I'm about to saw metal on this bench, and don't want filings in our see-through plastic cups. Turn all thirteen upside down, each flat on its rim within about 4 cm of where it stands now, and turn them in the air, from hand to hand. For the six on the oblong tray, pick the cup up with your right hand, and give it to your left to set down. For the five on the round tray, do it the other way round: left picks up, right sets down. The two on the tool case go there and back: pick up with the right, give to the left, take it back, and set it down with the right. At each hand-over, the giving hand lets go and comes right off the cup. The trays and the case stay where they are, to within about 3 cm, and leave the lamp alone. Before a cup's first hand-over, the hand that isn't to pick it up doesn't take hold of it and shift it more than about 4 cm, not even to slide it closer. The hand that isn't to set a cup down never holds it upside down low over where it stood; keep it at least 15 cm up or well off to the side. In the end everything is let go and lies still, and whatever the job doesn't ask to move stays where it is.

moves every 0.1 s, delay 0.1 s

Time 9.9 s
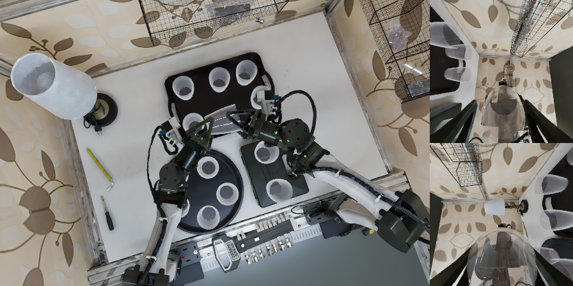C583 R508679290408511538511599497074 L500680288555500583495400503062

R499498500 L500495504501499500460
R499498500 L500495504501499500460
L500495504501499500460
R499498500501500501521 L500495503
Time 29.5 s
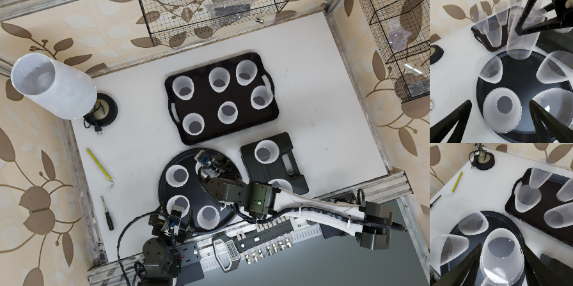C583 R493711257447572544568505573062 L470717223517563576595509471094

R495540500500500491490 L501522504481500499500
R494540500500500492490 L501516505485500499500
R493535500501500493490 L501511508490500499500
R492523500501500496490 L501503510496500499500
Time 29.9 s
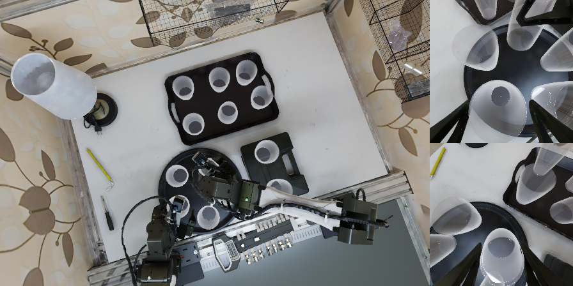C583 R493726257457579544568497573062 L470728222517580557595501470094

R492514501 L501499510
R491504501501500501490 L501495509502500499500
R494504501 L501495508
R496504501500500500514 L501496506502500499460
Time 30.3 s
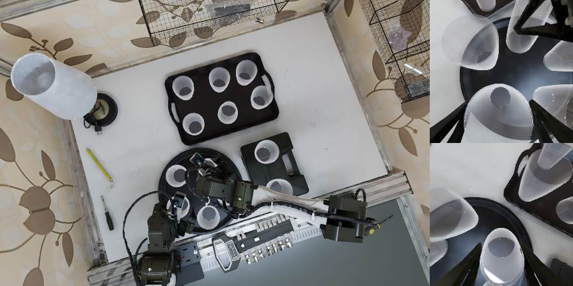C583 R492729257458579544568495573062 L470729223517581556595501470094

R498504500500500500513 L501496505501500499460
R499503500500500499512 L501496504501500499460
R499502500 L501496504501500499460
R499502500 L501496503501500499460
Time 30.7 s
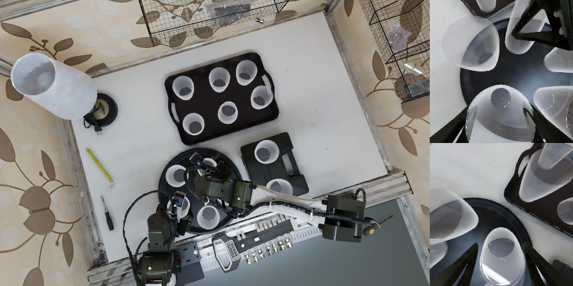C583 R492730257458579545568495573074 L470729223517581556595501470074

L501496503501500499460
R500493499 L501490503502500499490
R500486498 L501483503503500499490
R503476496 L501473503506500499490
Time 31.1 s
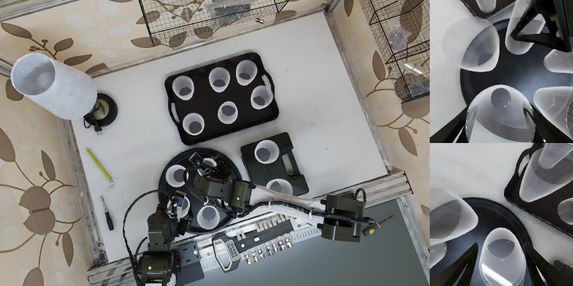C583 R491729257458579545568495573074 L470728224517581556595501470074

R507468494 L501465503509500500490
R513462493497502505500 L501458501511500500490
R515455493494503511500 L501454500512500500490
R518454493489506518520 L505455497508498492490
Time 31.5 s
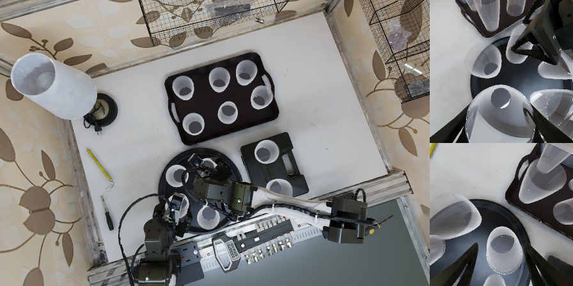C583 R492721256456578544568497573074 L470716226517573566595505470074

R520461492484507522520 L509458494505496485490
R520468492479508526511 L515462497500495475490
R517469495476509531500 L519463501498493468490
R514466495474510536500 L523465509497492461490
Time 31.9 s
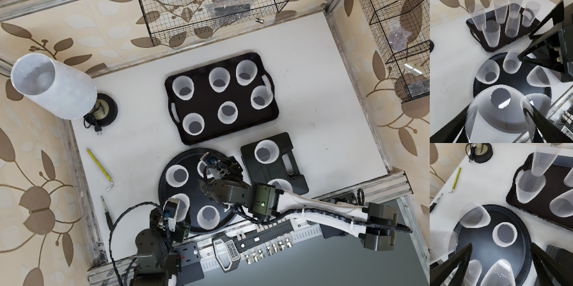C583 R498711254443573537571522567094 L472703226525566570596489475074

R511462494473510540500 L526466515496492456490
R509459493473510543500 L527466522496491453490
R509457493472510544500 L527462527497490451490
R509456494472510545500 L527459531499490451490
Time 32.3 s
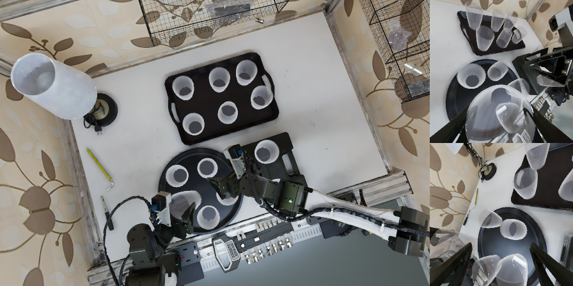C583 R504704252424558529564560548094 L479697231544557569585449489074

R509454495472510545500 L525459533499490451490
R509454496473510545500 L524464533499490450490
R510454496474510544500 L524469532497490450490
R511455498477509542500 L521470530498491452490
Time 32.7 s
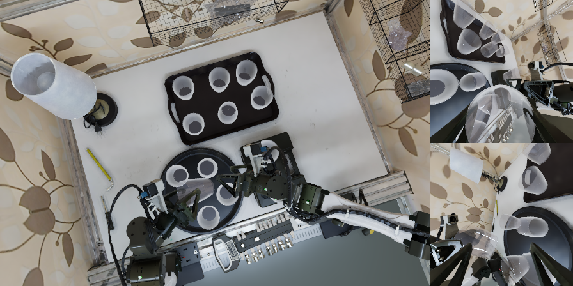C583 R507696251410534529541589522094 L486690241557537574553415502074

R513456499479508540500 L518466529499490455490
R512458499482507535500 L513466526501491461490
R512462500485506531500 L510467522503491466490
R509468499490504523500 L503473515504493477490
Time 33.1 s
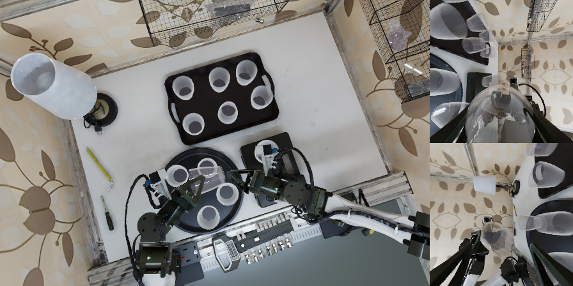C583 R510688251406512533513599501094 L492687249561520576516402512074

R507477498494502516500 L500477508506494486490
R506483498497500510500 L497482504506496493490
R506488498499500507500 L498489501505497496490
R506492497499499505500 L498494500503498498490
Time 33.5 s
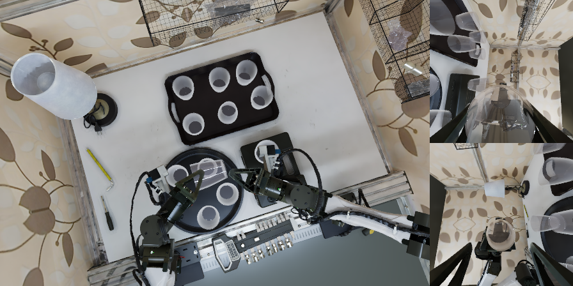C583 R510683252406504535503600496094 L493682251560511579505401510074

R506493497500499504500 L499496499503499499490
R505495497500499503500 L499496499
R502497498 L500497499
L500498499
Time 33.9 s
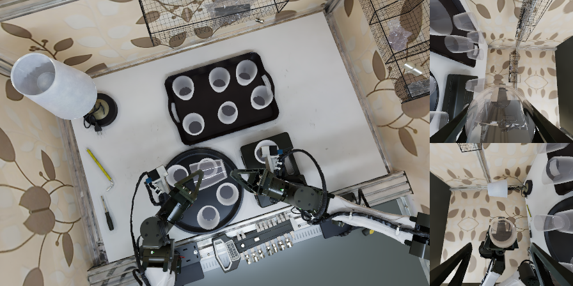C583 R512681251406501535499600496094 L492681251560509580503400508074

hold
R500502499
hold
hold
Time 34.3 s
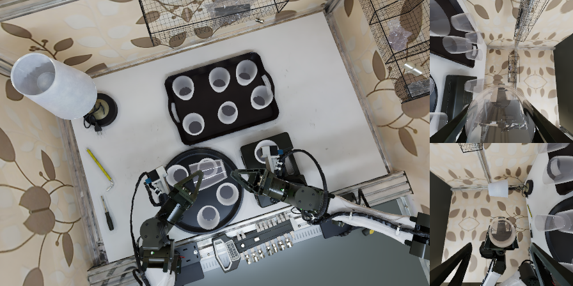C583 R512681251406501535499600496094 L492681251560508580503400507074

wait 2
R488501503
R476501507
R466500509
R464492510
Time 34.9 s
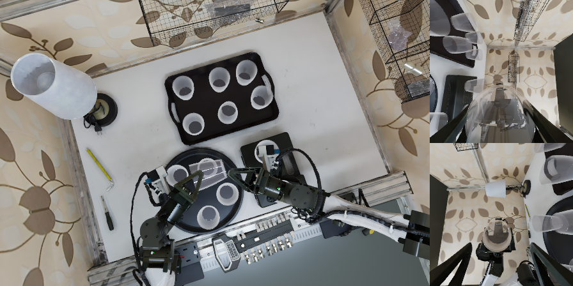C583 R506686253406505535503600495094 L492681251560508580503400507074

R472486507502500504500
R479485505502500504500
R487488503501500503500
R491490502
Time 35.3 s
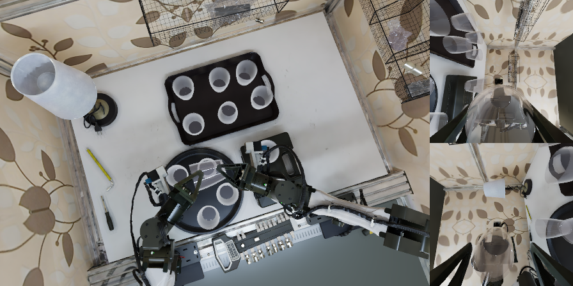C583 R500684255406503535502600495094 L492681251560508580503400507074

R493492501501500502460
R494494501501500502460
R494494501501500501460
R494498501500500500460 L500497501
